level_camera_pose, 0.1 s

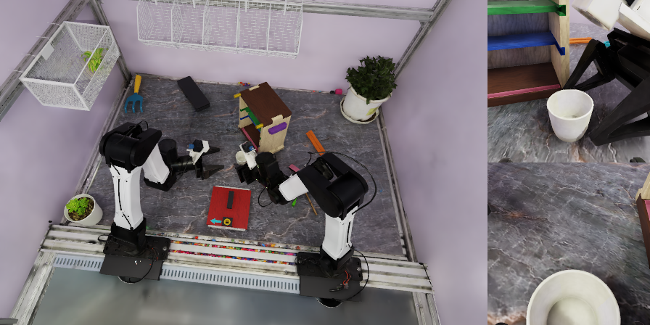R 23 856 500, -50 48 72, 82 -1 58, 71. L -73 828 493, 96 12 25, 25 1 -97, 67. Camera 888, 2 87 50, 100 -2 0
R506714375450548572582499558071 L482707373596512525525501403067

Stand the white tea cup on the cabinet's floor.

R510716369452555568581500558071 L486712374596513525525500403068
